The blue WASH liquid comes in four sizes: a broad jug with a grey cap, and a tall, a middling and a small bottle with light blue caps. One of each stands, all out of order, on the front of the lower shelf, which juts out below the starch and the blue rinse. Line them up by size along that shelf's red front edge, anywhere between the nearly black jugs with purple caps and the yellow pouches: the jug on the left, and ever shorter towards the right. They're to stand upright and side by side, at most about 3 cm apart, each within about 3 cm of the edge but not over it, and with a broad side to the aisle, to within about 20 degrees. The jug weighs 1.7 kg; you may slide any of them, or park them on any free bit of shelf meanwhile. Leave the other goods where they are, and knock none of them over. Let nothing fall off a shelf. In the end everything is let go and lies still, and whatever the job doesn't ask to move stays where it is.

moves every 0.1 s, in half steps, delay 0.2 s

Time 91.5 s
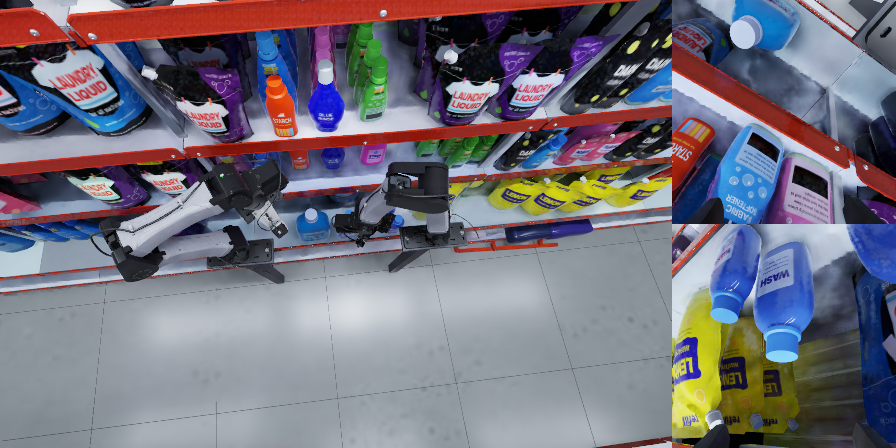C573 R536757344530580552413501549075 L448701332502596527421519442072

R544546538527490485500
R546540534525490483500
R529520529519492489500
R521514529516494493500
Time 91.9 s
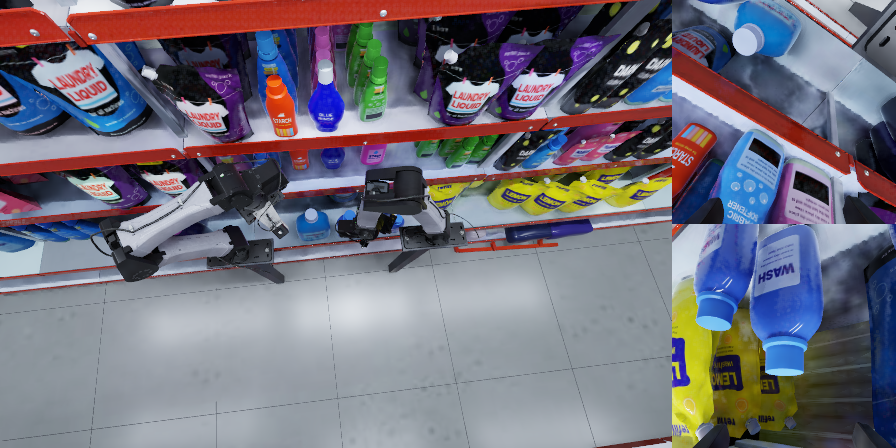C573 R540765348532573560411501546075 L448701331504597526421519442072

R523510529512496493500
R533514528511496489500
R533512526511496489500
R533510522509496488500
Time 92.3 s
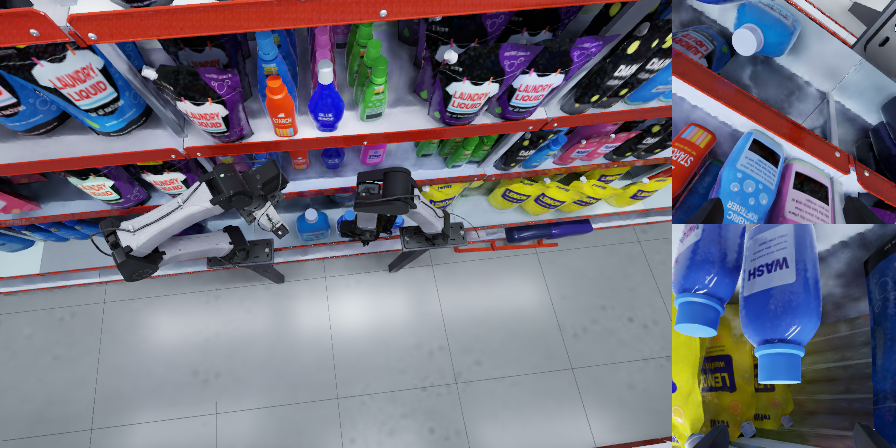C573 R540768351530570565411497545075 L448701331504597526421519442072

R531508522509496488500
R529508519509496488500
R531508520509496486500
R529504515507496486500
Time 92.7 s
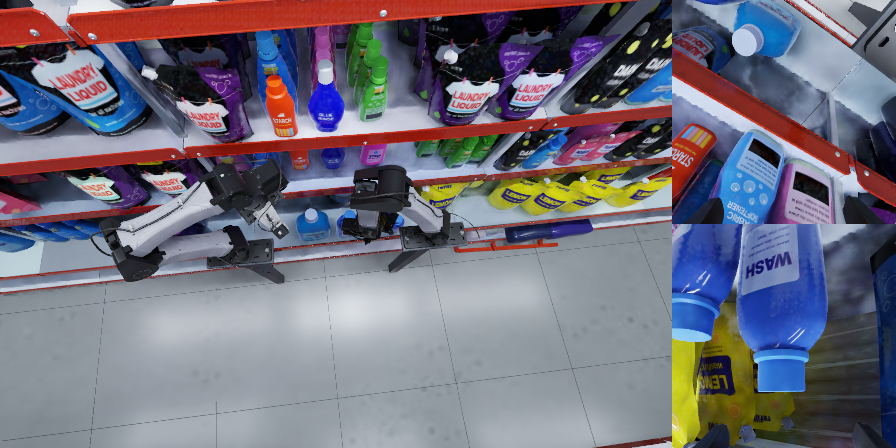C573 R542771353530568566410497544075 L448701331504597526421519442072

R527500511507496488500
R526496509505496488500
R528496507505498488500
R528496505505498488500
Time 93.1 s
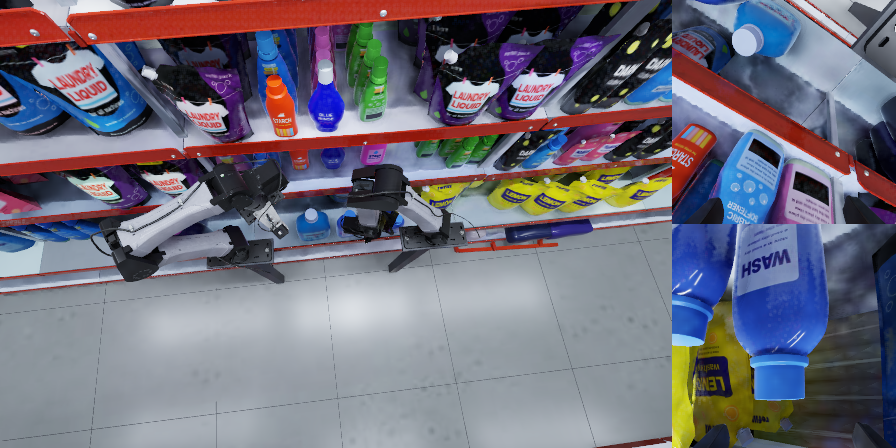C573 R542772354530567567410497543075 L448701331504597526421519442072

R528496505505498488500
R526496505505498488500
R516498505502500492500
R506498502
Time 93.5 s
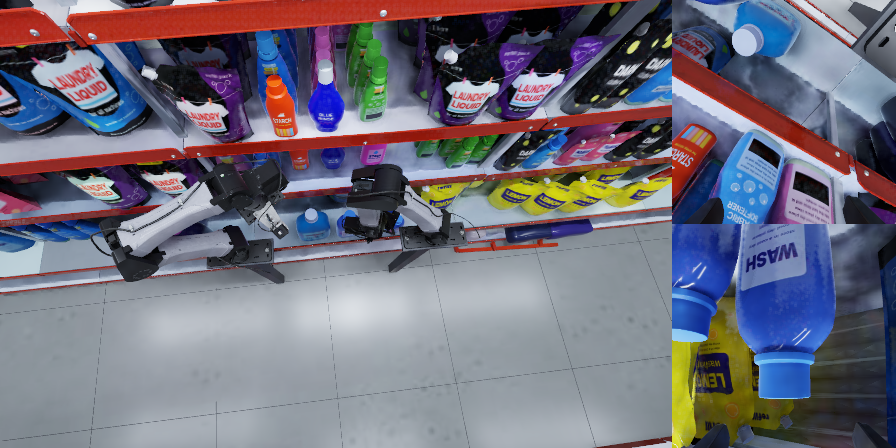C573 R544772355531566568410499543075 L448701331504597526421519442072

hold
hold
hold
R503512514
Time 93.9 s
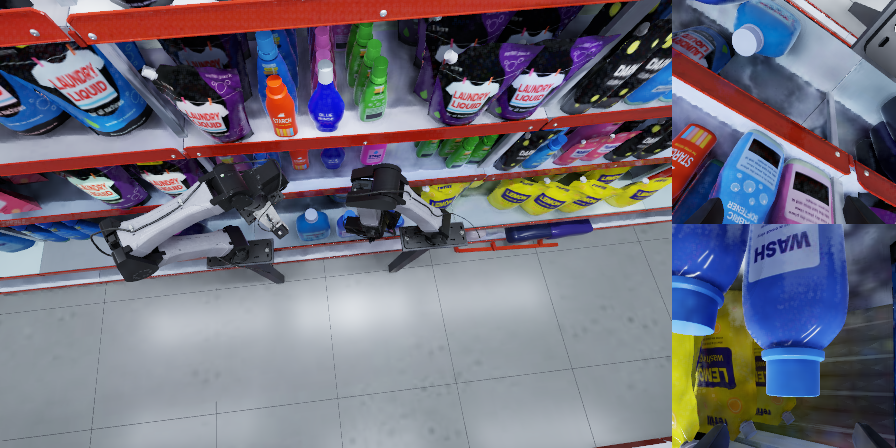C573 R545771355533564569410500543075 L448701331504597526421519442072

R507520528
R504524532
R499522530
R493520526502494504500
R493518524502494504500
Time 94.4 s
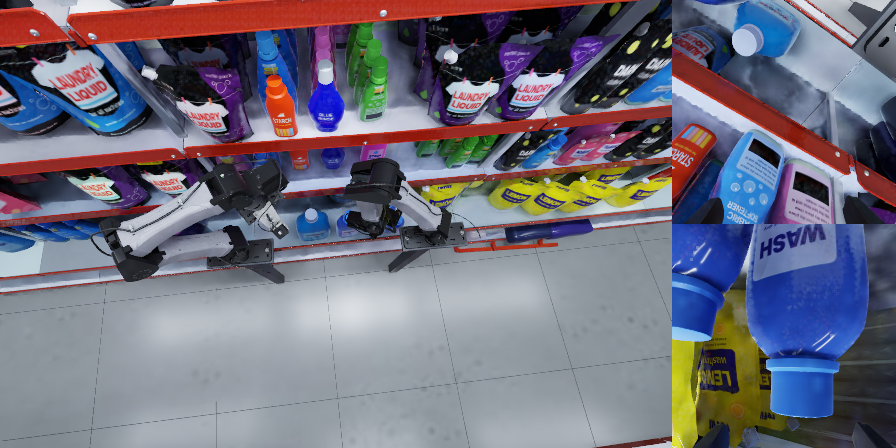C573 R548774359536564568411503545075 L448701331504597526421519442072

R495514520502496504500
R493508516502496506500
R493508514502496506490
R495510514502496504490
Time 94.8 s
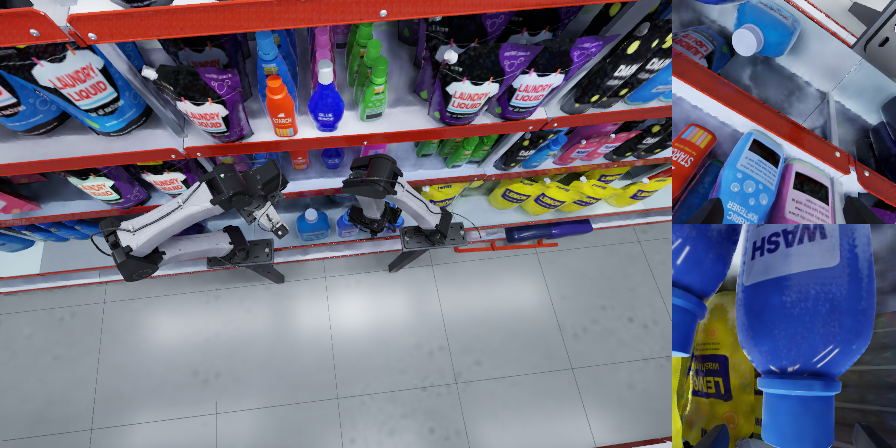C573 R549777362535564568410503544075 L448701331504597526421519442072

R497512516502498504495
R497510514
R493506512
R492502508
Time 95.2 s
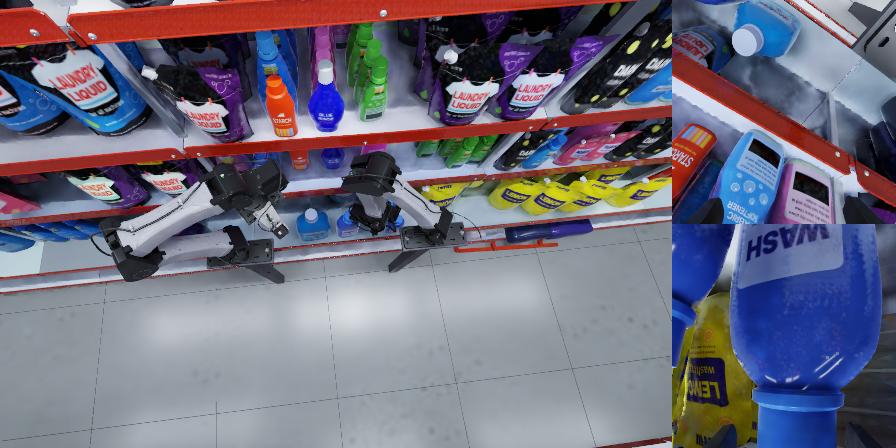C573 R549778363535564568410503543066 L448701331504597526421519442072

R494500504
R496500504
R496500502
hold
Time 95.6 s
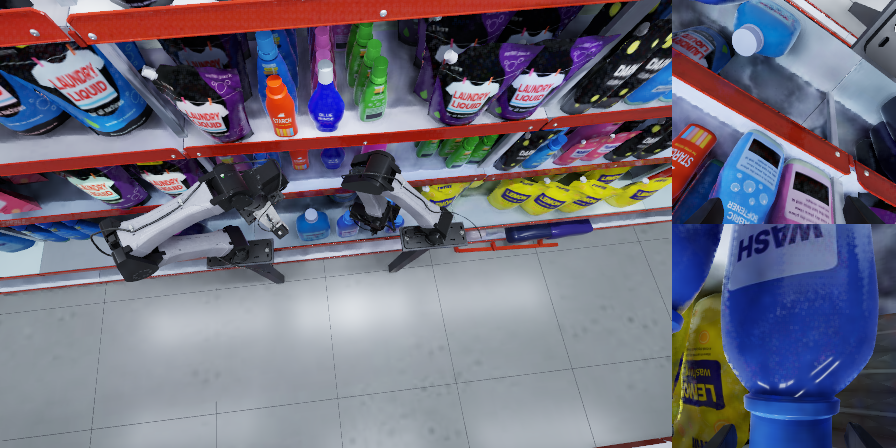C573 R549779364534564569409502542066 L448701331504597526421519442072

hold
hold
R500500500500500500460
R500500500500500500460
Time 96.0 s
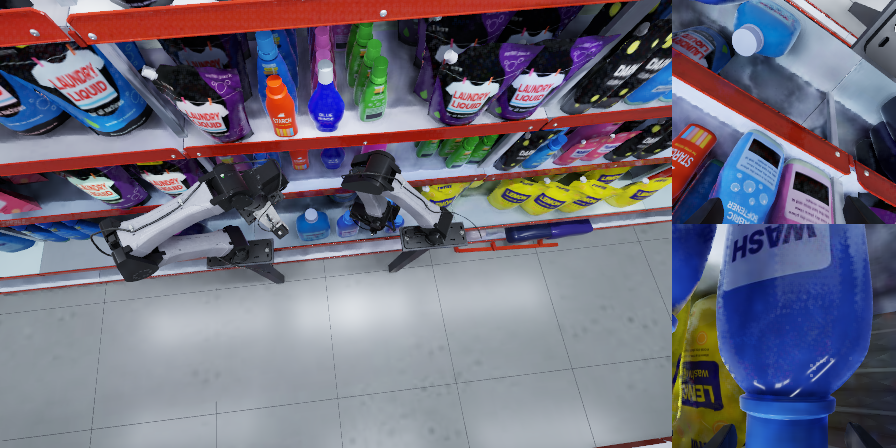C573 R548779364533564569409501542066 L448701331504597526421519442072

R500500500500500500460
R500500500500500500461
R500500500500500500461
R500500500500500500461
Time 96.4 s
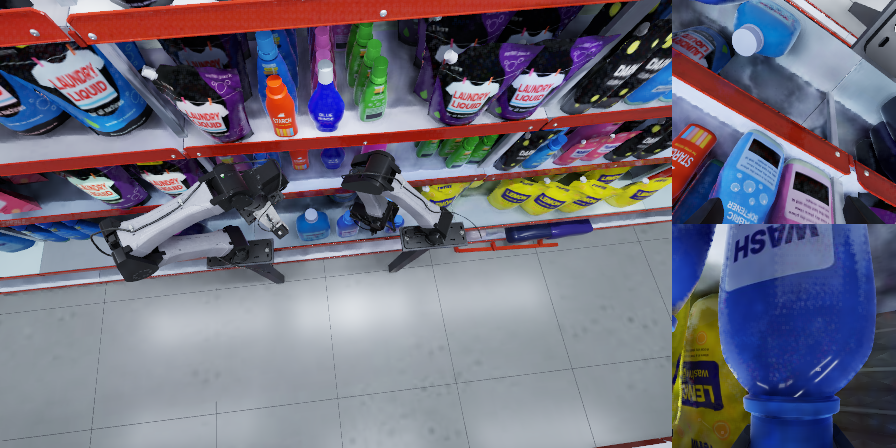C573 R548779365533564569409501542040 L448701331504597526421519442072

R500490500
R500478500
R500470500
R500462500
R498462504
R496468508
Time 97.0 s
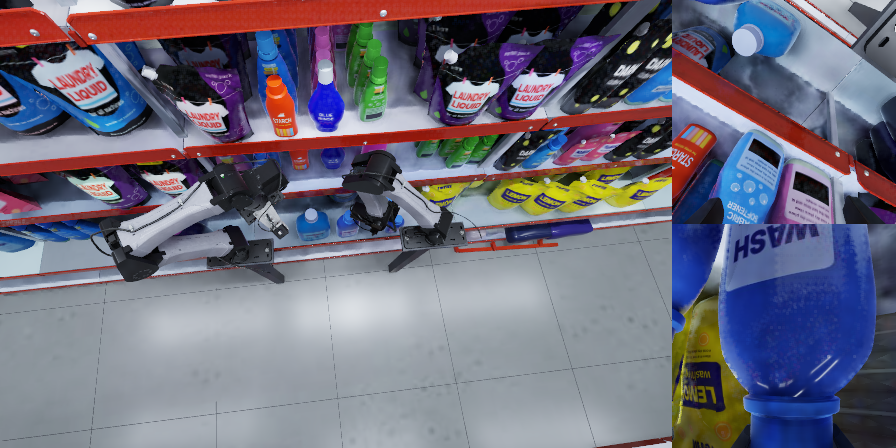C573 R549778364532566568409501542040 L448701331504597526421519442072

R498474508
R500476508504500496490
R500476508506500496490
R498476508506500496490
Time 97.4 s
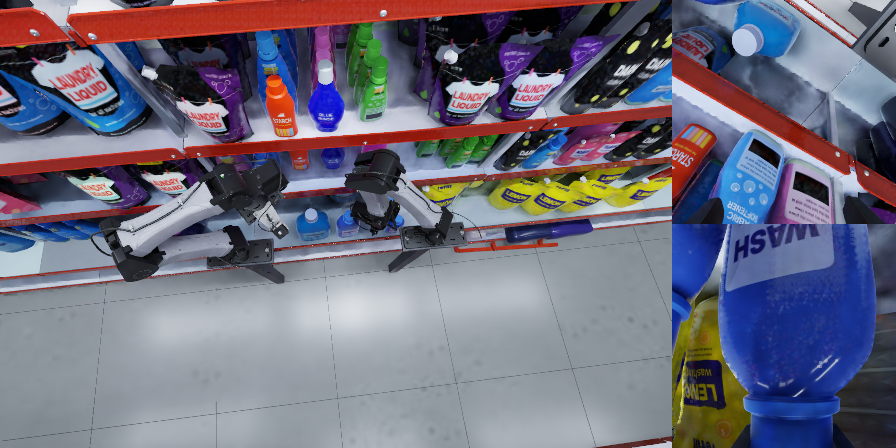C573 R549777363532567567409501542040 L448701331504597526421519442072

R498478508506500498490
R502482508506500498490
R504488506506500496490
R504492504504500496490
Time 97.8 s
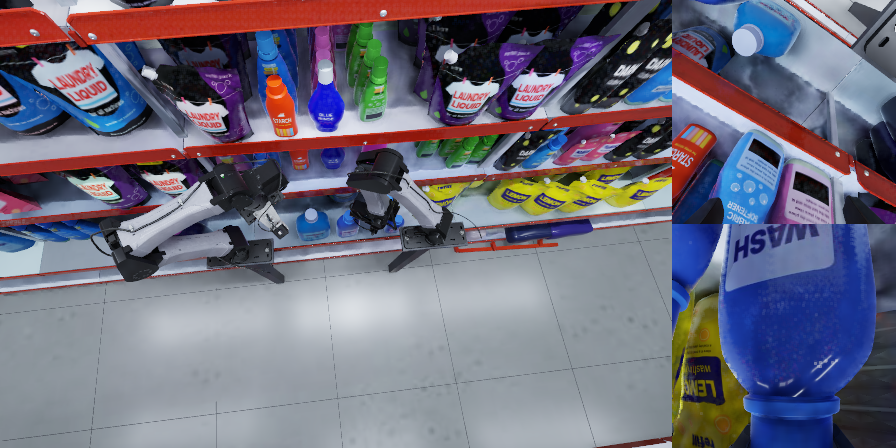C573 R548775364532567567409501542040 L448701331504597526421519442072

R504496504
R500498504
R498500504
R496500502
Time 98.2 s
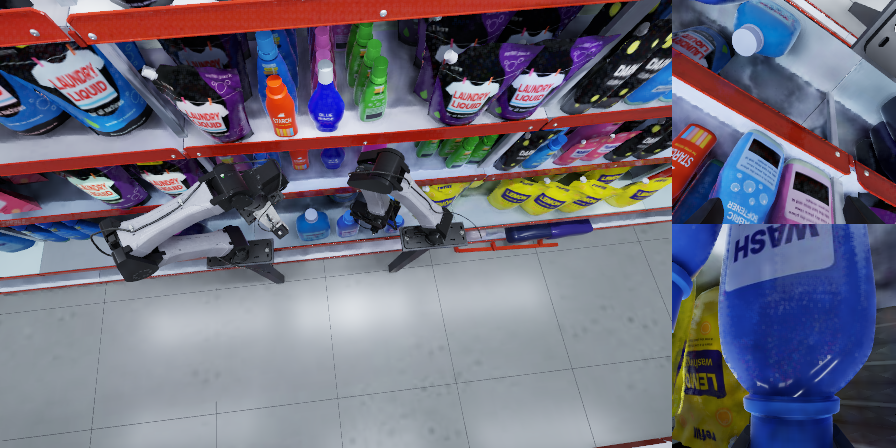C573 R549774364533565568409502542040 L448701331504597526421519442072

R496500502
R496500502
R496500502
R496500502
R496500502
R496500502
R496500502
R482500499502494502490
R470500499500488502490
R458500496500484502490
R450500494500482502490
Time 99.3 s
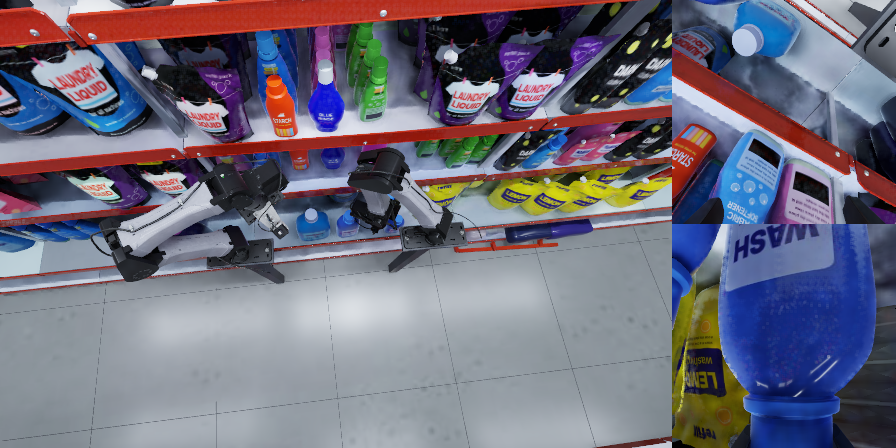C573 R549774364533565568409502542040 L448701331504597526421519442072

R449500487502482504490
R451498484502484504490
R463498478500488502490
R475498477500492500490
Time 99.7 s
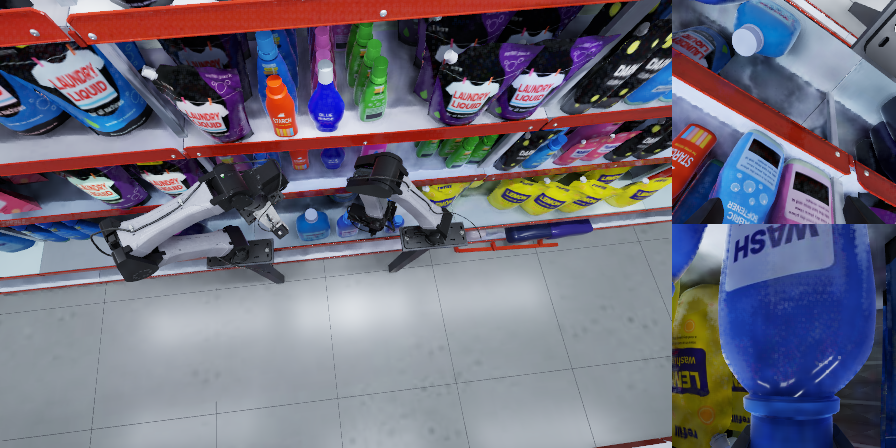C573 R543774363527565571406502534040 L448701331504597526421519442072

R485500473
R491502470498496498490
R498502466
R504502464496500496490
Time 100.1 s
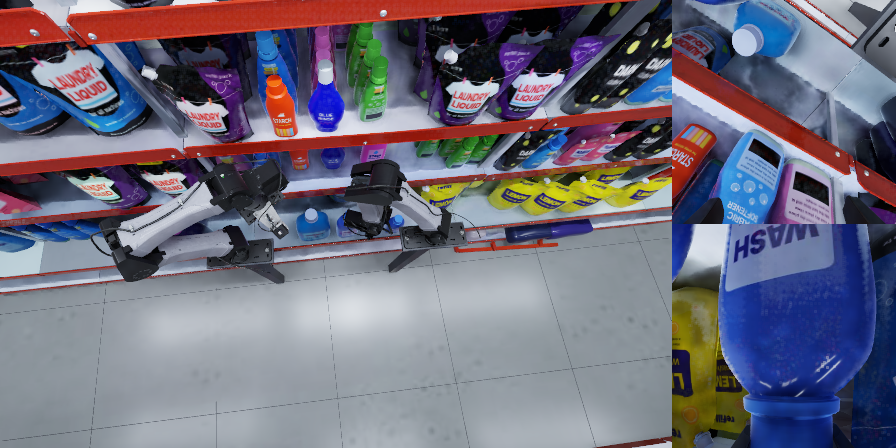C573 R538774360522565573404501528040 L448701331504597526421519442072

R507502472496502496490
R505502476496502496490
R503502476498502496490
R501502476
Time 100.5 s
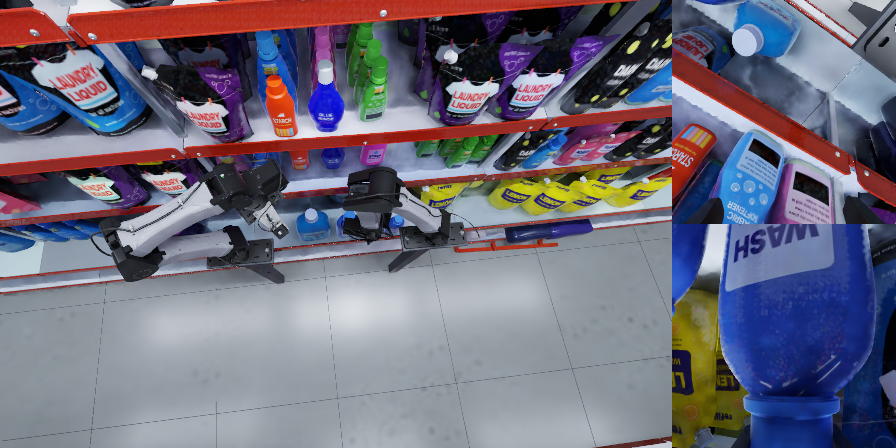C573 R537774356521565574404501526040 L448701331504597526421519442072

R499502476498498496490
R503504478
R505504476496498494490
R507504480496500494490
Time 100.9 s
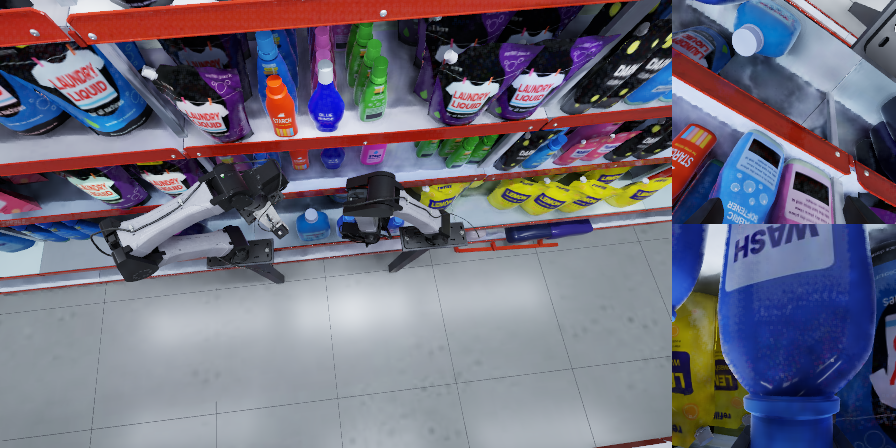C573 R536774354519564574403499525040 L448701331504597526421519442072

R509504484496502494490
R513506489496502494490
R513506489496502492490
R515506489496502492490
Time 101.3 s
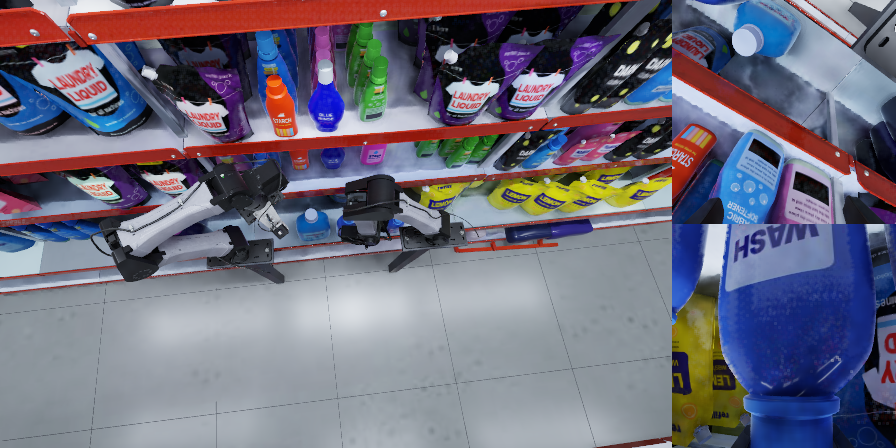C573 R535773353518564575403499524040 L448701331504597526421519442072

R515506489496502492490
R514506491496500494490
R514506493496500494490
R512506495496500494490
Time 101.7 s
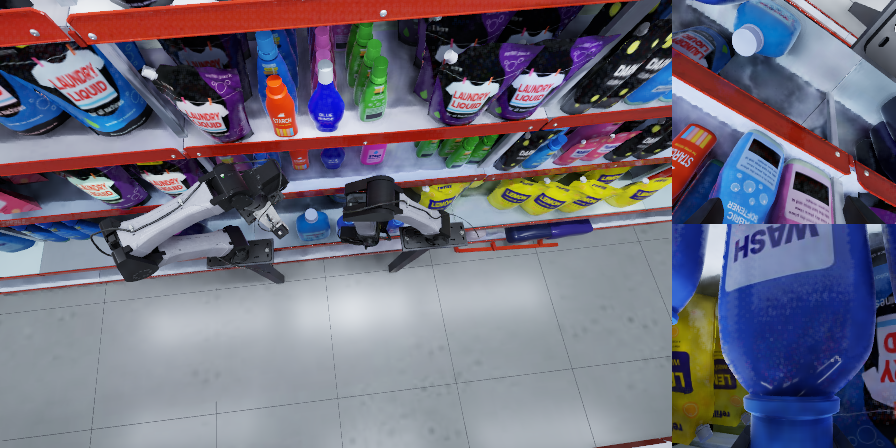C573 R534773352518564575403499525040 L448701331504597526421519442072

R510506496
R510504496
R506504498
R506504500
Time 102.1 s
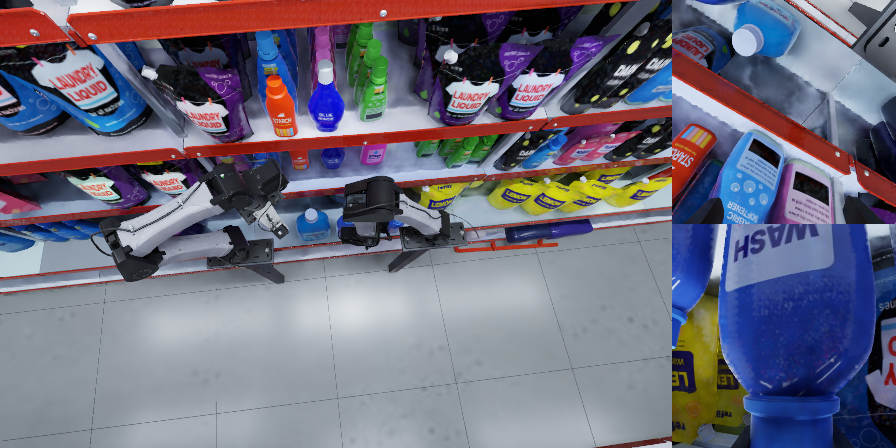C573 R535773352520564574403501525040 L448701331504597526421519442072

R504502500
hold
hold
hold
